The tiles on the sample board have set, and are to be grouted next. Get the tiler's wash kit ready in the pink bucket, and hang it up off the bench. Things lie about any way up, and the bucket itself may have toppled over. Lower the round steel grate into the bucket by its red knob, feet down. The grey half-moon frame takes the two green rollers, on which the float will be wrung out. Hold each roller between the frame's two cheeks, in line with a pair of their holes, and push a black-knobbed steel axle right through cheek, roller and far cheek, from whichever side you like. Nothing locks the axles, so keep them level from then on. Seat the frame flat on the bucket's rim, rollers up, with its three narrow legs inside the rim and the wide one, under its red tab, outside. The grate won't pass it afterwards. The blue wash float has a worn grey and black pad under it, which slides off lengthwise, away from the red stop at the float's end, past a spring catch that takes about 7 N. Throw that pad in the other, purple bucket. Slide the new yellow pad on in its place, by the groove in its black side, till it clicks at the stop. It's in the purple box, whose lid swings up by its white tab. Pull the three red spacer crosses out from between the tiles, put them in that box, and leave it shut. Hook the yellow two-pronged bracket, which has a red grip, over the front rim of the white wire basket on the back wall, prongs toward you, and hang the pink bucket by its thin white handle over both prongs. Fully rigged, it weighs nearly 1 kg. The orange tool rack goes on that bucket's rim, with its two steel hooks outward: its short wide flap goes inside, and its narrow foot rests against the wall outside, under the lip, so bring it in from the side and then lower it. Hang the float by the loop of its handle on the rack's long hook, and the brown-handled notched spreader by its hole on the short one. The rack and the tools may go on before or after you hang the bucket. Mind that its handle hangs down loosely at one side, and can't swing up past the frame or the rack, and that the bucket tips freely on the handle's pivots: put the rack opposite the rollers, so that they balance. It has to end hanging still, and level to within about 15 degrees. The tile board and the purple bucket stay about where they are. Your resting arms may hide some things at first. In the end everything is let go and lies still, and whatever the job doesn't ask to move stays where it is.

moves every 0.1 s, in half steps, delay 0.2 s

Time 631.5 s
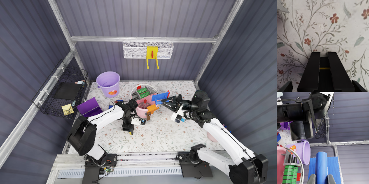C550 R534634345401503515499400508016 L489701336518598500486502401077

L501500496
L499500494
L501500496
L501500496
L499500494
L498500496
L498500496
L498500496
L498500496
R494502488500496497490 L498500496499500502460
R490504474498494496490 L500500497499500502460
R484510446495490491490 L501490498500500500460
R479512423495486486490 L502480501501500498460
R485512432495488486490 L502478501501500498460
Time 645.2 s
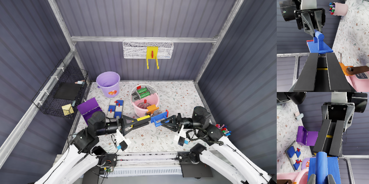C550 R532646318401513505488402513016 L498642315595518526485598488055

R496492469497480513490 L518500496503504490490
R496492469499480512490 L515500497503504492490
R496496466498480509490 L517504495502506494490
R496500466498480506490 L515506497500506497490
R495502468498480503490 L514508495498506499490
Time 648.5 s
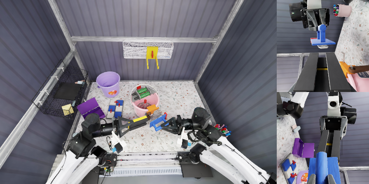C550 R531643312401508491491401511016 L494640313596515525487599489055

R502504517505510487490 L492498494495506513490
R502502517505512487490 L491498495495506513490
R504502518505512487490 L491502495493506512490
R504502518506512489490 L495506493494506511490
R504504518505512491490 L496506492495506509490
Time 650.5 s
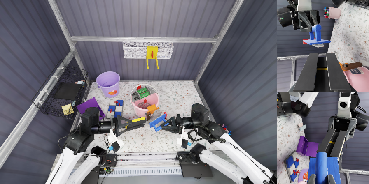C550 R531643312402517491482402507016 L492639312594526521477596486055

R501500511501508498490
R502502507
R501502506
R502502504
hold
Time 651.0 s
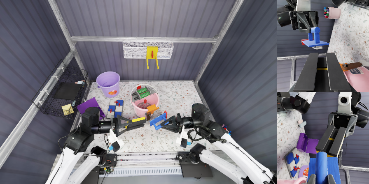C550 R531643313402518495482402507016 L492639312594526521477596486055

L503498500
L506498499
R502502504 L509498502498502499490
R501502506 L512496507
R502502507 L516496512
R501500508 L517494514
R499500507 L517492514
R499500504501498498490 L516492515503494500490
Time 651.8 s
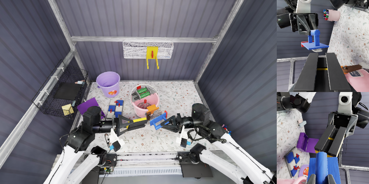C550 R531643314402518495482402507016 L493639312595526519477596485055

L514492511503494500490
R500498503 L514492508503494500490
L513490503504494498490
L512490497502494497490
R498494499 L511490496502494497490
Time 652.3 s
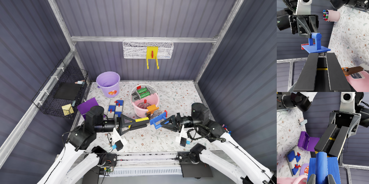C550 R531644315402519496480402507016 L496639312594527518475596484055

R497492498 L509490495504496495490
R497492498 L507492498504496495490
R498492496 L507492501504496495490
R497492498 L505494504504496495490
R497492498 L505494507504496495490
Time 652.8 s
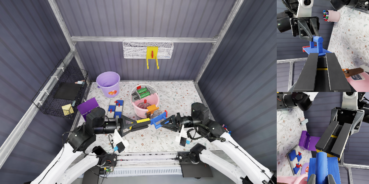C550 R532644315402520497480402508016 L497639311594528519475596484055

R497492498 L505494509504498495490
R498492499 L506494512504496495490
R498492499 L506496515504496495490
R498492499 L508496516
R498492496 L508500516
R498492496 L508502516
R498492496 L508506516
R498494496 L507510513
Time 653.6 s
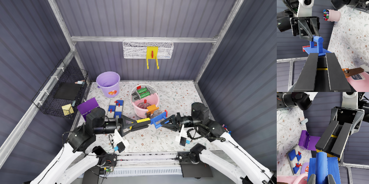C550 R532644316402520497480402508016 L497639311594527520476596484055

R497494495 L507512513
R498492493 L507514513
R497492490502494504490 L507516511
R497492488502494504490 L507518508
R497490488502492504490 L507518508
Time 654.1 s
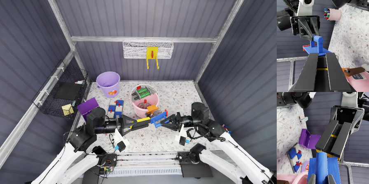C550 R532644317402520499480402508016 L498639312594526521477596484055

R497490488502492504490 L508518506
R497490488501492506490 L509516507
R495488486502492507490 L512514507501502498490
R495490486501492508490 L511514511
R497490485500492510490 L513514513504500495490
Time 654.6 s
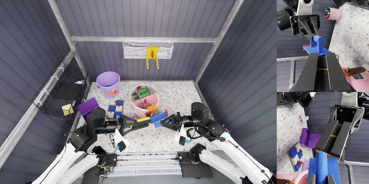C550 R532645317402521500479403509016 L498640313594525521477596485055

R497492485500490513490 L511514511503500492490
R495494483499488514490 L510516513503500492490
R495494481498488516490 L509512512503498490490
R494490478498486519490 L509508507503500490490
R496490476498484519490 L510508503504502488490
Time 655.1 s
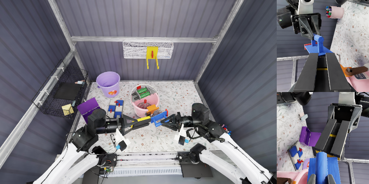C550 R532645318402519502481402511016 L498641314595523523480597487055

R496492476496484518490 L512506501504500488490
R495490473496484518490 L512506501503500487490
R495492473496484518490 L512508501503498487490
R495494473498484516490 L513508503501498488490
R495496473496484515490 L513508503501498488490
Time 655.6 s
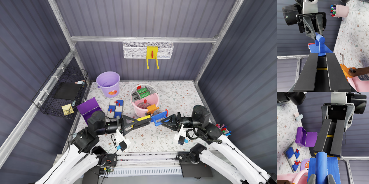C550 R532645319401512503488401512016 L499641315596517524486598490055

R497496472497484513490 L512506501500498490490
R498498470497482510490 L513508500501500493490
R498498470498482506490 L510508500
R498500470499482504490 L510510500
R496504469498482503490 L510514500
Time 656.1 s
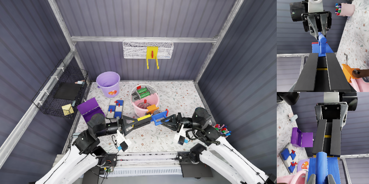C550 R532644319400506504494401513016 L500641315596511526491599492055

R496504469496482502490 L508514499
R496506469496482502490 L508516499
R496508469496482502490 L508516499
R496508469496482502490 L508516499
R496508469496482502490 L508516499
R496508469496482502490 L508518499
R496508469496482502490 L508518499
R496508469496482502490 L508518499
R496508469496482502490 L508518499
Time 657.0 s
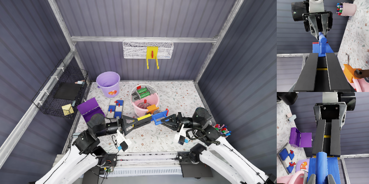C550 R532644319400505504496401513016 L500640315596510526492599493055

R496508469497482500490 L508518499
R496510469497482500490 L506518499
R496510469497482500490 L504518501494500501490
R496508469497482500490 L498518499
R496508469497482500490 L495518496
R496510469497482500490 L491518493
R497510475497484500490 L486518492
R498510480497488500490 L484518495
R498510486498492499490 L482518494
R498510493 L483518492496500505490
R497510495500496497490 L485516490495502506490
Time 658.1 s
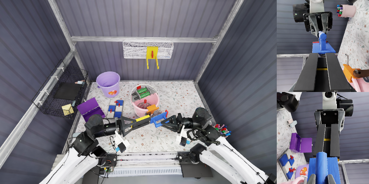C550 R532643316400504497495401513016 L497640313596509526492599492055

R497508495501498493490 L488510493497502508490
R497508495500498490490 L489500491497504508490
R498502496503498490490 L489492491498504509490
R498504499503500490490 L491496495497504510490
R500508500501500488490 L492502497496504512490
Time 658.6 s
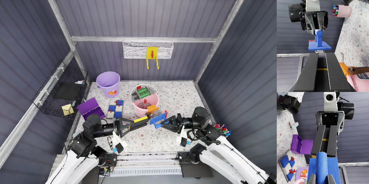C550 R531643315400507495493401510016 L494641313596514525489599490055

R500510500500500487490 L492506497494504511490
R499508502501502486490 L491504495494504511490
R499508502501502486490 L491502495494504511490
R500510500503502487490 L492500494496504512490
R500512500501502488490 L493502492494506511490
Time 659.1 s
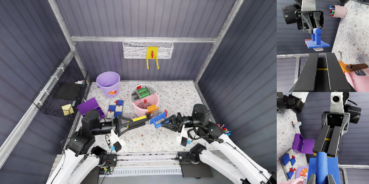C550 R531642315401513494487401507016 L493639313595520524483598487055

R500514500500502490490 L495506493495504509490
R500512500500502490490 L495508493497504508490
R502510501499502492490 L498510493496502505490
R502508501 L499506494
R500508500 L501506496
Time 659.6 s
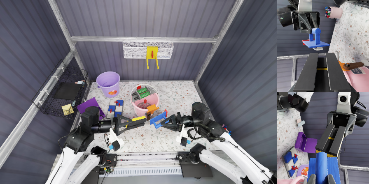C550 R531642315402517495483402506016 L492638313594525522478596486055

R500508500 L500504497
R499506502 L498504499
R499506502 L500504497
R500506500 L500504497
R500506500 L500504497
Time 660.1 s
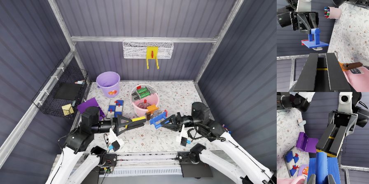C550 R531643315402518495481402506016 L492639312594526521477596485055

R500504500 L500504497
R500504500 L500504497
R500504500
R500504500 L500504497
R500504500
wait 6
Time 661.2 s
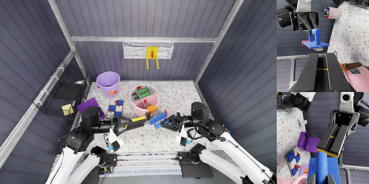C550 R531643315402519495480402507016 L491639312594526521477596485055

L503502500
L506502499500502500490
L509502505
L514500508
R500498500502498501490 L519498515
L521498522
L520500526499494502490
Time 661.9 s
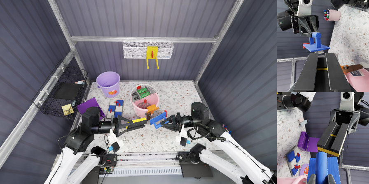C550 R531643315402519495480402507016 L493638311595525518477596486055

L519498528500492500490
R501500498 L518496522500492500490
L518496516500492497490
L515496510498494499490
L515496507500494497490
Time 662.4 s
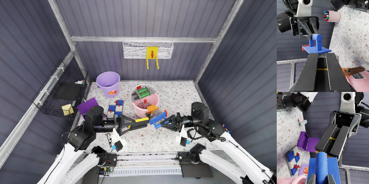C550 R531643315402519495480402506016 L496638312595527518476596486055

R498498496 L513494503
R498496496 L514492498
R498494496 L513494503
R498496496 L512496504
R498496496 L512496507
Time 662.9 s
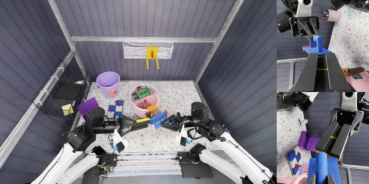C550 R532643315402520496480402507016 L497638311594527520475596485055

R498496496 L512496507
R498496496 L513496510501498496490
R498496496 L512496514
R498496496502496504490 L512498517
R498496496502496504490 L514498518
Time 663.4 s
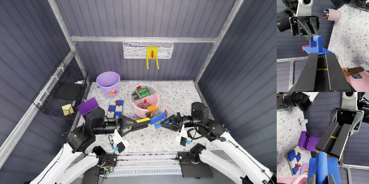C550 R532643315402520496480402507016 L497638311594528521475596484055

R498496496 L514500518
R498496496 L514504518
R498496496 L514508518
R498496493502494504490 L515510517
R497496490502494504490 L515512514
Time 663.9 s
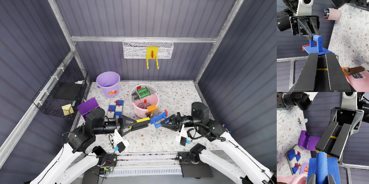C550 R532643316402520497480402507016 L497638311594527521476596485055

R496496489502492504490 L513514513
R497496488502492504490 L511516511
R495494486501490506490 L511518511
R497494485501490506490 L513520513
R497494485501490506490 L513520513
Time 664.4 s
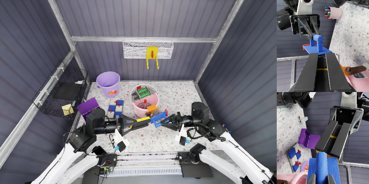C550 R532644317402520499480402507016 L498639312594525522477596486055

R497494485501490506490 L516518512
R497494485499490507490 L517518511497504500490
R497496485498490509490 L519518512497504498490
R497496485500490510490 L519518512
R495496483499488512490 L517516514499502494490
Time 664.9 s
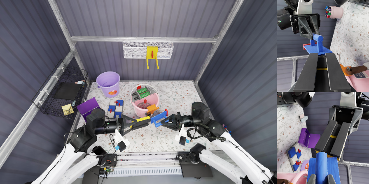C550 R532644317402521500480402507016 L498640313594524523478597487055

R494492482500488516490 L515510514501502493490
R494490482499486517490 L515508514500502490490
R495488481499486517490 L514506511501502488490
R494486478499484517490 L517504508503502487490
R495488473498484519490 L518504504503504487490
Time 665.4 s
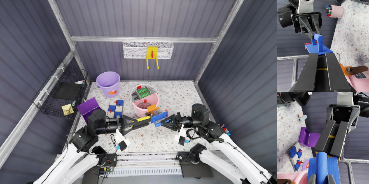C550 R532646318402518502483402511016 L498642314595522524480597488055

R495490473498484519490 L518504504501502488490
R495492473496482518490 L519504502500502487490
R495490473498482516490 L519504502500500487490
R497492472497482513490 L519504502499500489490
R498496470499482512490 L519506502499502492490
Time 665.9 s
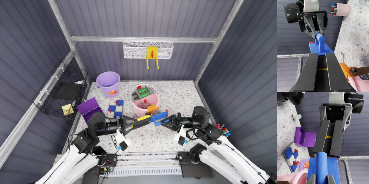C550 R532645319401510504490401512016 L499642315595515526487599491055

R496498469498480509490 L517508501497504495490
R496502469497480508490 L516512502495504496490
R496504469496480505490 L514512501494504498490
R496508469496480502490 L514516498493504499490
R496508466494478501490 L514518498493504502490
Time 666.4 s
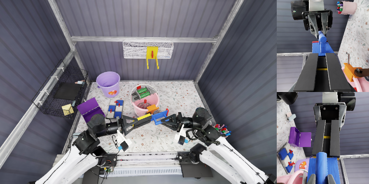C550 R532644319400505505496401511016 L500640315596509528492599493055

R496510466494478501490 L513518500493504502490
R497510468494480501490 L513518500493504502490
R497510468496480499490 L513520500493506502490
R497512468496480499490 L513520500493506502490
R497512468496480499490 L513520500493506502490
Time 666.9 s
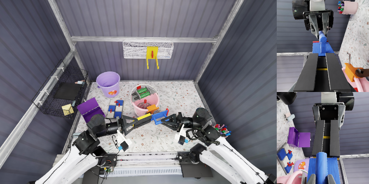C550 R532643319400504505497401511016 L500640315596509528493600494055

R497512468496480499490 L513520500493506502490
R497512468496480499490 L513520500493506502490
R496512469496480499490 L513520500493506502490
R496512469496480499490 L513520500493506502490
R496512469496480499490 L510520500493504502490
R496512469496480499490 L509520502493504502490
R496512469496480499490 L504520498493504502490
R496512469496480499490 L498520496493504502490
R496512469496480499490 L492518494492504504490
R497512475496484499490 L489520491492504504490
R496512482497488498490 L485520496493500505490
R499512489497492498490 L483518499493498505490
